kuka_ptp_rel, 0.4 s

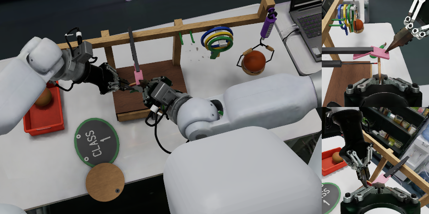R joints 46 49 -82 127 108 -24 56, 522 -15 333, 77 28 -57, 54 -76 35, 0. L joints -43 -55 90 -74 -69 7 58, 540 11 276, -9 -69 -72, -99 9 3, 4. Camera -31 79 1314, 42 -12 -90, -27 -96 0

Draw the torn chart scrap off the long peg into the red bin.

L: PTP_REL {A1 0.51, A2 1.34, A3 -1.42, A4 -1.71, A5 1.19, A6 1.01, A7 -0.43}
L: GRIP(0.0)
